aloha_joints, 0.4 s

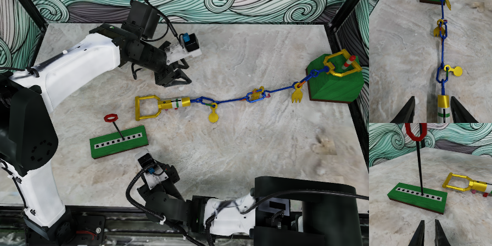R joints 83 110 39 50 45 16, 172 99 88, 79 56 -26, 58 -81 -1, 12. L joints -26 117 97 -38 34 45, 409 -3 150, 14 -70 -70, -99 -16 -3, 46. Camera -2 -18 698, 42 3 -91, 2 -100 -2
[-0.456, 2.049, 1.686, -0.655, 0.596, 0.779, 0.51, 1.447, 1.920, 0.673, 0.871, 0.789, 0.273, 0.13]

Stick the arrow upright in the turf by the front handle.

done
